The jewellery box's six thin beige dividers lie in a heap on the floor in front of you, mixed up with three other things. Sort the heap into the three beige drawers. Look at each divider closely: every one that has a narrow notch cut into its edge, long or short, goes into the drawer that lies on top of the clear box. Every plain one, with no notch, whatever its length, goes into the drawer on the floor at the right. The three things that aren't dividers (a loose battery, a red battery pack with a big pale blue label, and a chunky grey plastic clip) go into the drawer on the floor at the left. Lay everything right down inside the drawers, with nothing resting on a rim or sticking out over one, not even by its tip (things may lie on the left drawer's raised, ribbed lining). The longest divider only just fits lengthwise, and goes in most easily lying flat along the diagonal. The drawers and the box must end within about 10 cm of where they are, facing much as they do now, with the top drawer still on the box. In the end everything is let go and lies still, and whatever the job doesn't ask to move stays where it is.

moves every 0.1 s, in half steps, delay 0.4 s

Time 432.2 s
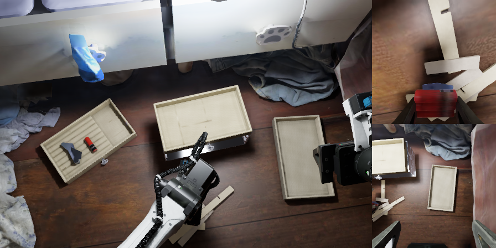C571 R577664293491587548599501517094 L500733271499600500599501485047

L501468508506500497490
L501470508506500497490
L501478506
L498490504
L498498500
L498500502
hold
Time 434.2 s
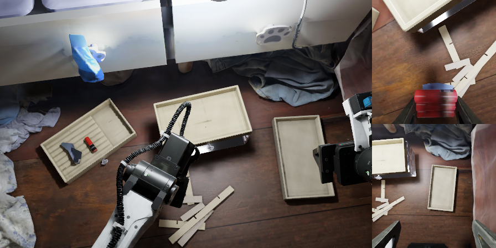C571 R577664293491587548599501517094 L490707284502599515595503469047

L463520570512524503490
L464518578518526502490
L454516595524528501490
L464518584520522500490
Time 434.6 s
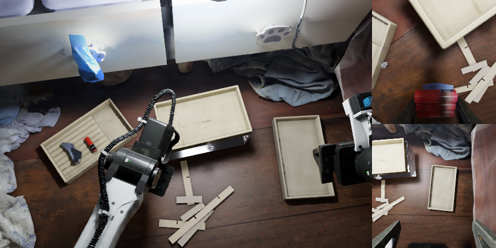C571 R577664293491587548599501517094 L482707291500599516591506460047

L465516588524524501490
L467514593526526501490
L455514603530526502490
L465516588526522501490
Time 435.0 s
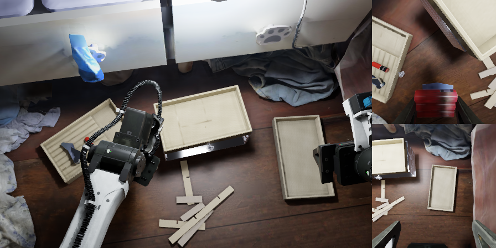C571 R577664293491587548599501517094 L474707298500598521587511452047

L469514591528524501490
L468512595530526504490
L459514604532526504490
L467516589526522501490
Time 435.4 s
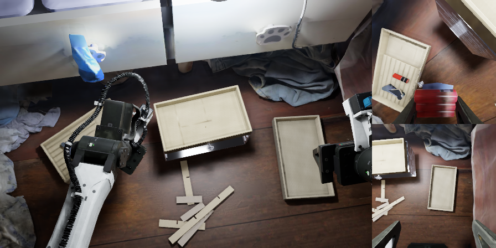C571 R577664293491587548599501517094 L466708307499595530583518446047

L468518593530524504490
L470520597534526504490
L461526608537528507490
L471526585528522503490
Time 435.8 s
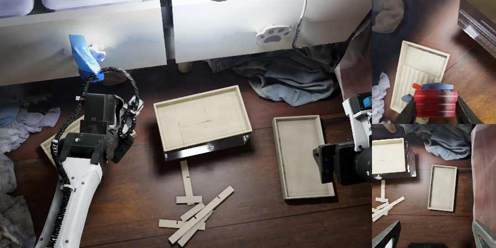C571 R577664293491587548599501517094 L459709316498592540577527442047

L482554566518522504490
L496576552509524505490
L498594546505524505490
L496592536501520504490
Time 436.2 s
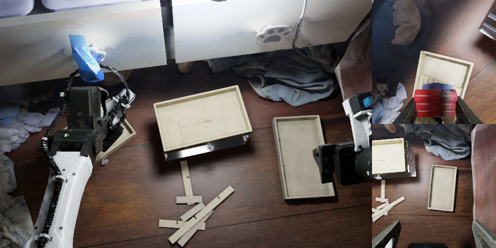C571 R577664293491587548599501517094 L452710326498587550571537439047

L497584526500516502490
L499572522500514498490
L502568518500512496490
L502568514499510496490
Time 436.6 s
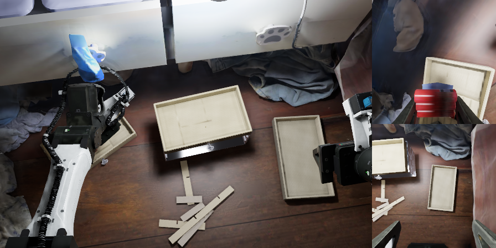C571 R577664293491587548599501517094 L450717331498585552564541435047

L503564512499508496490
L503560510493508495490
L503558510487506494490
L503554510483506494490
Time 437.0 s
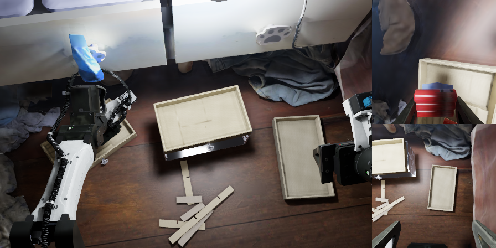C571 R577664293491587548599501517094 L449724333498587550560541431047

L503546510481504494490
L503540504483504492490
L502542500485504492490
L502542496489504493514
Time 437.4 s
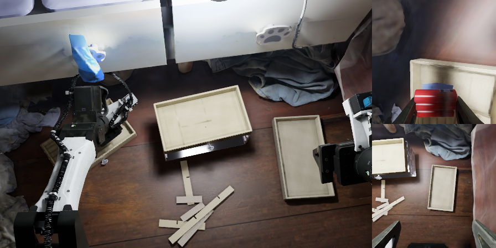C571 R577664293491587548599501517094 L449729333498589546558538428047

L502542498491504493514
L504538500495504493510
L503536504495504493500
L503538504495504493500
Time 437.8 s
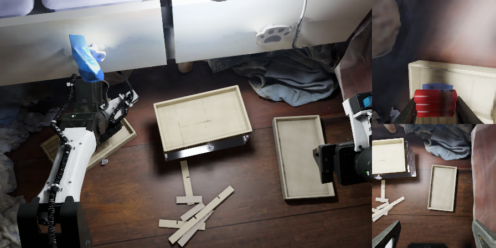C571 R577664293491587548599501517094 L449730334498592540558534426048

L503538504495504493500
L504538502495504493500
L502538502495504493500
L502534502497504494500
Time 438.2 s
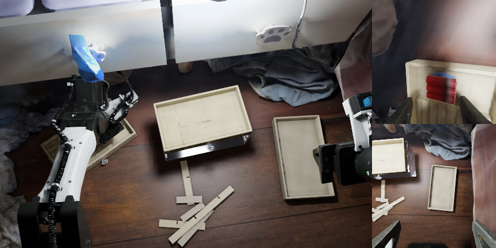C571 R577664293491587548599501517094 L449730334499592539558533426060

L502524502499502494500
L501522504499502494500
L501522504499502494500
L501520504499502494500
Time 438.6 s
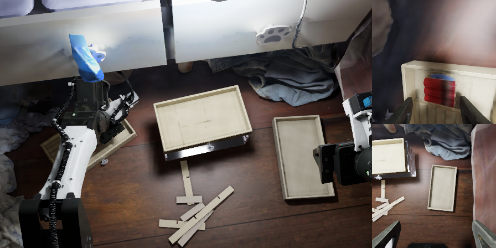C571 R577664293491587548599501517094 L450732334499593538558531425060

L501520504499502494500
L501522504
L501520504
L501520504
L501522504
L501522504
L501520504
L501522504
L501522504
L501520504
L501522504
L501522504
L501522504
L501520504
R481522494494508503490 L501508504509502495500
R463546487489518509490 L501492504517502496500
R459550487487520508495 L501484504521502496500
R462550485489530509489 L501452506523502497500
R463546489493536507489 L502410518527500497500
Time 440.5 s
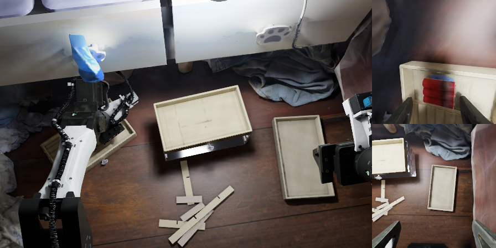C571 R576664293491587548599501516092 L449732334500593537558530425060

R461548487493536507494 L502396520529500497500
R461552489493540507488 L498400502519492492500
R461552491493542507488 L494410481507482489500
R461550491493542507494 L494422469500478486500
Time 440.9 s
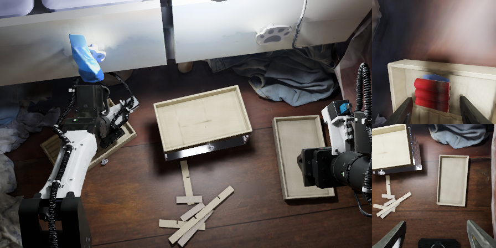C571 R568673290489592539599507511077 L450734332501592539559531425060

R461552491493542507489 L491432455492474485500
R459556493491544505489 L489438444486472484500
R461558493491542505494 L489446440484472486500
R459562493490542503488 L488450434480470485500
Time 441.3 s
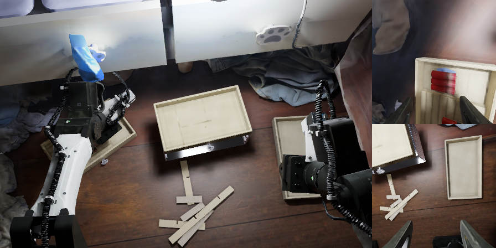C571 R560683287491594531599510497063 L449723332500590544561535429060

R456568495488544503488 L489452428477470487500
R458568495486542500494 L488454430479470487500
R457570493486542500495 L489452426479470489500
R457570491488544501495 L489452424479468489500
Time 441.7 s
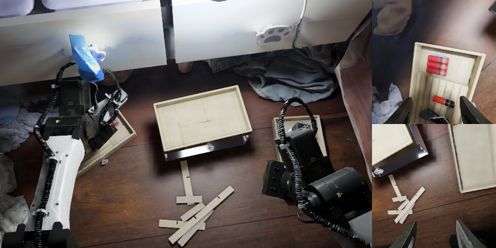C571 R551691284492596527597513481049 L447717325500593536571526435060

R459568489488540499500 L489454428479470491500
R459570489486542498500 L487454422481466492500
R457572491486542498500 L484454415481464494500
R457570487486540496500 L486454414483464494500
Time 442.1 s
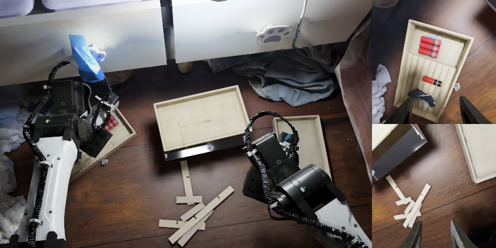C571 R543701281494598520593513465037 L445713316500597525580515442060

R456574483484540496500 L485456408482464496500
R456572483484540498500 L485460406482464496500
R460570481484538498500 L485468408482464498500
R472552482488530497500 L489482422484472498500
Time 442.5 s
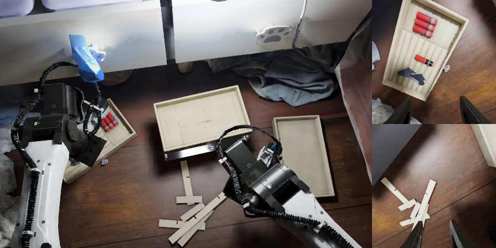C571 R535711280496599514586510449036 L443708307501599515588506453060

R480546481488526497500 L493490429484476500500
R486544482488522497500 L492492435484478500500
R490546483487520494500 L490492436486480500500
R494546481487516494500 L489490440488482501500
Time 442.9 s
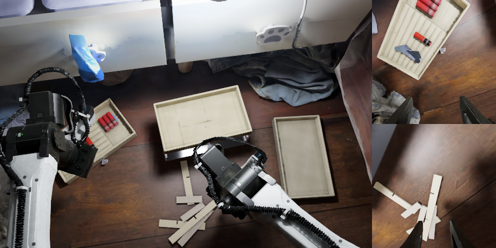C571 R527720278498600508576507436036 L441702297501599510595502468060

R496540479489514495500 L493490445488484501500
R500534480489512495500 L494492451490486503500
R500532480489512493500 L496494453490488503500
R502534480489510493500 L494494453490488503500
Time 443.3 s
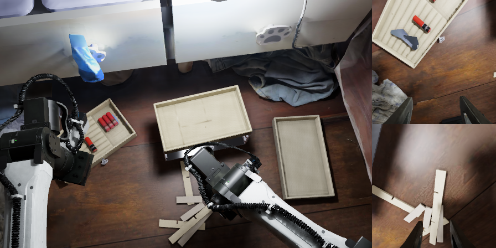C571 R523725278498600506570506429036 L440700291501600505597500476060

R502532480489510493500 L493494455490488503500
R504528480491508493500 L493496459492490503500
R508526481491506493500 L493498461492492503500
R511524479491504491500 L494498465494492503500
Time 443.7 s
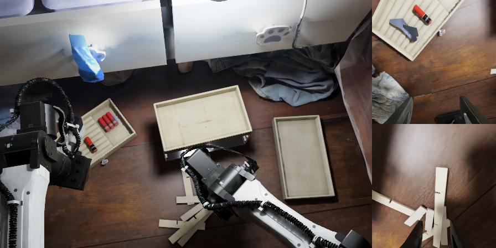C571 R521728278497600504566505425036 L440699288502600503598499481060

R513522479491504491500 L494498467494494503500
R515520480491502491500 L496498469494494503500
R515520480491502491500 L495500471494496503500
R515518480491502491500 L495500471494496503500
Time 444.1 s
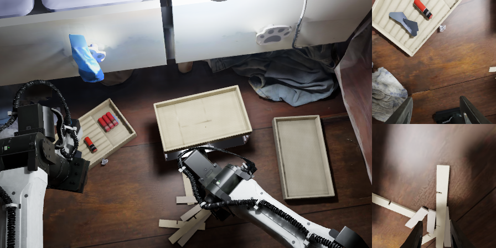C571 R520729278497600503564505423036 L440698286502600501599498484060

R515518480491502491500 L495500473494496503500
R515518480491502491500 L495500473494496503500
R515518480491502491500 L495500473496496503500
R514518482491502491500 L495500473496496503500
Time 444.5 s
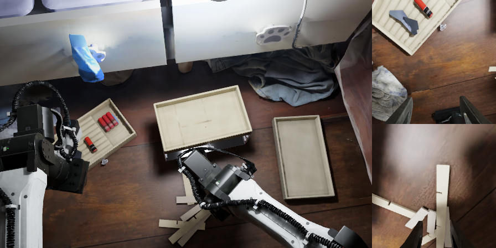C571 R520730278497600503563505423036 L440698286502600501599498484060

R514516482491500491500 L495500473496496503500
R512512485493500493500 L495500473496496503500
R512506487495500495500 L495500475496496503500
R512506487495500495500 L494498479
R511506489495500495500 L496498487
R509504489495500495500 L497502490
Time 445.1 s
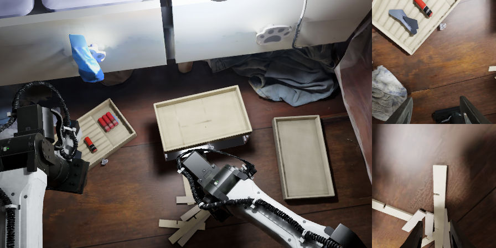C571 R520731277498600502563502423036 L440698285502600500599498484060

R509504489495500495500 L497502490
R509504491495500495500 L497502490
R509504491497500496500 L499502490
R509504491495500495500 L499502490
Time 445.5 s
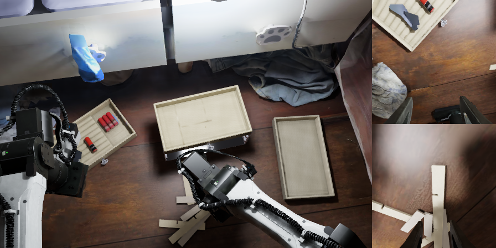C571 R520731276499600501563502423036 L439698284501600500599499486060

R509504491495500495500 L499502490
R509504491497500496500 L499502490
R509504491497500496500 L499502490
R509504491497500496500 L499500492
R509504491497500496500 L499500494
R509504491497500496500
R509504491497500496500
R509502493497500496500
R507502493
R507502495
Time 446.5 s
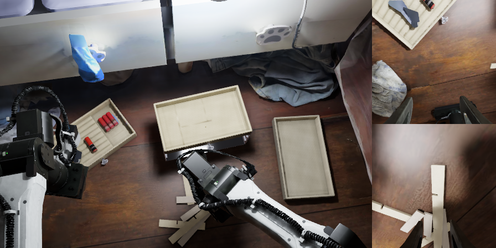C571 R520731276499600501563502422036 L439698283501600499599499486060

R506514497
R506526501
R506540501
R501546504
R497544510
R493540511
R490532513505502505500
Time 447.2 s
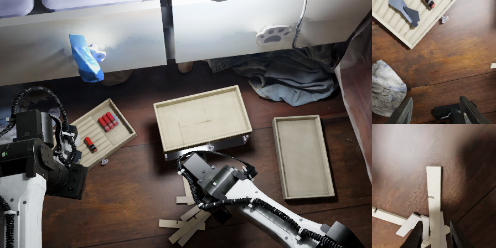C571 R522734275501600499563499423036 L439698282501600499599499486060

R492534513
R500500500500500500500
hold
R500498500
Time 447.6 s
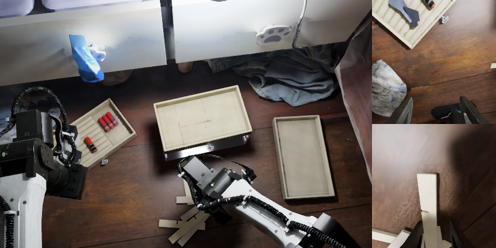C571 R522740274502600498563497423036 L439698282501600499599499486060

R500496500
R500496500
R502494500
R502492500
R502492500
R502492500500500500495
R502492500500500500495
R502492500500500500490
R502492500500500500490
R502492500500500500490
R500492500500500500490
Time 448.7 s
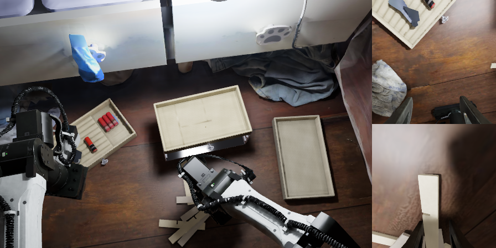C571 R522741274502600498563497423032 L439698282501600499599499486060

R500492502502500500490
R498492502502500502491
R498492502502500502495
R498492502502500502495
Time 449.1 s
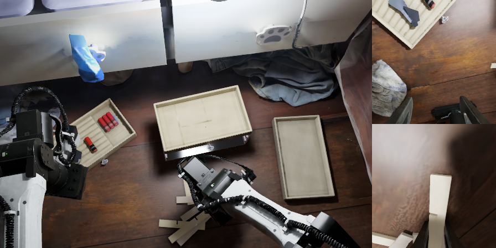C571 R522741274502600498563497423019 L439698282501600499599499486060

R498482502502500502495
R498472502502500502505
R498446504
R493420507
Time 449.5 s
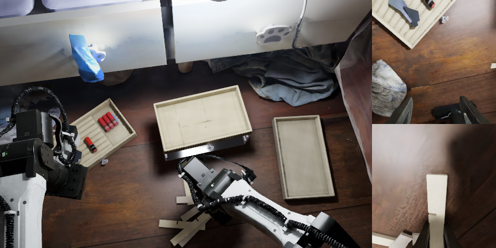C571 R523741274502600497563496423018 L439698282501600499599499486060

R491428509
R496448503
R502476498
R502488498
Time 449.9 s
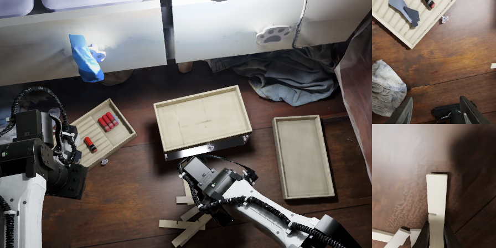C571 R523737274503600497563495423018 L439698282501600499599499486060

R498488504
R493488507
R493488507
R491488509
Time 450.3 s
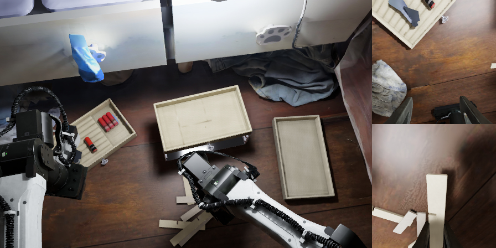C571 R523731274503600497563496423018 L439698282501600499599499486060

R491488509
R491488509
R491488509
R491488509
R493490507
R495492505
R498494504
R498496504
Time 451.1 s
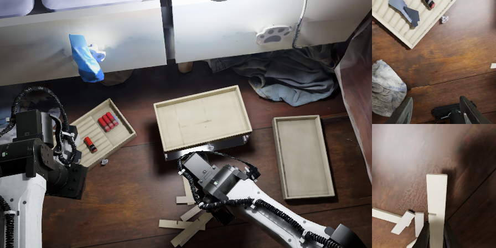C571 R523730274503600497563496423018 L439698282501600499599499486060

R498496504
R498496504
R498496502
R498496502
R498496502
R498496502
R498496502
R498496502
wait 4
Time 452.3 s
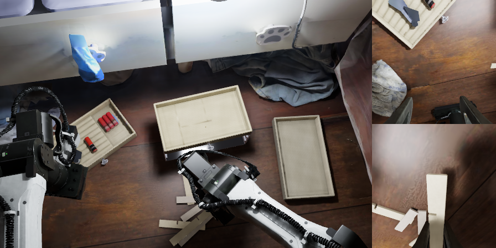C571 R522730274502600498563497423018 L439698282501600499599499486060

hold
R500468518504500502500
R500434534509500507500
R499400554515500510500
R506386565517500512500
R512388568517500508500
R516396566515498506500
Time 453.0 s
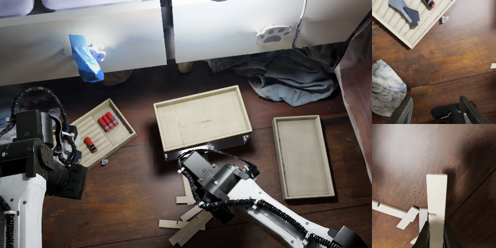C571 R521727275501600499563499422018 L439698282501600499599499486060

R515406574513496506500
R516414587513496506500
R511454590512496503500
R507498590506494501500
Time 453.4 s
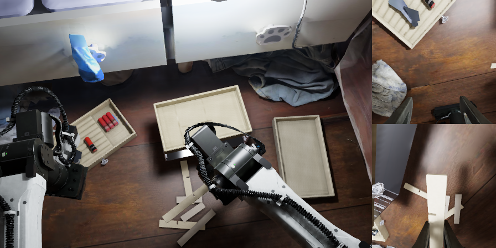C571 R519707287490599511560514421018 L439698282501600499599499486060

R501528589500494498500
R496532566498494498500
R491526573504494502500
R490526579507494505500
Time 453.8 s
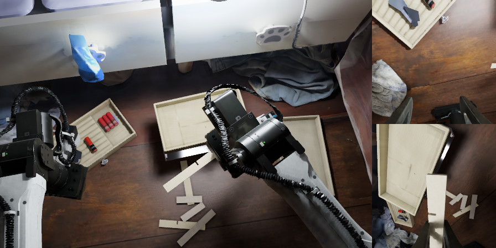C571 R521689301483596523556529423018 L439698282501600499599499486060

R492526600511496507500
R492530586509496505500
R486538581509494505500
R483542572511494505500
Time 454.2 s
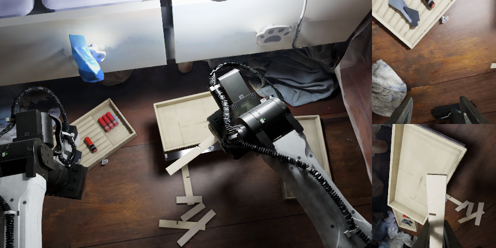C571 R522690310482596524557530423018 L439698282501600499599499486060

R483544574513494508500
R485544573513496508500
R486546565509496505500
R487550557508496503500
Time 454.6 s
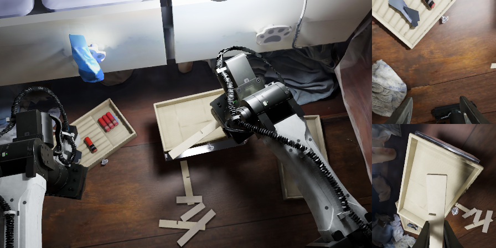C571 R523691319481595526556532423018 L439698282501600499599499486060

R488552551506496503500
R488546547506496503500
R491550541
R492558535
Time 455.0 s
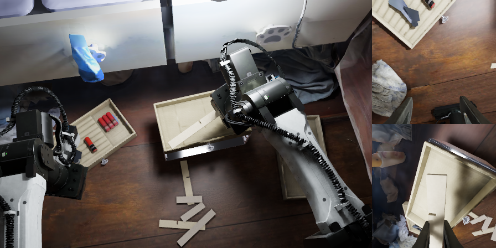C571 R523692325478593530555538425018 L439698282501600499599499486060

R492558531
R492556529
R492550529
R492550529
